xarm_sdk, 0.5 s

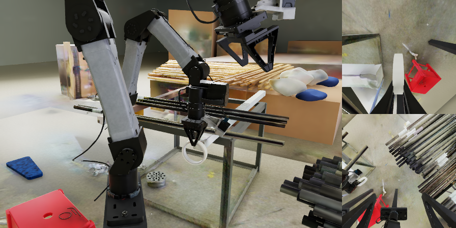R 269 -270 303, 46 1 -89, 1 -100 -1, 95. L 246 55 1, -2 2 -100, -62 -78 0, 18. Camera 7 -765 354, 18 94 -29, 98 -19 0
right.set_servo_cartesian([269.4, -270.5, 302.9, -179.6, -27.3, 0.1])
right.set_gripper_position(850)
left.set_servo_cartesian([245.9, 55.3, 0.6, -179.8, 1.6, -38.3])
left.set_gripper_position(161)

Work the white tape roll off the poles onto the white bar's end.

left.set_servo_cartesian([243.8, 59.2, 9.9, -180.2, 0.1, -39.7])
left.set_gripper_position(0)
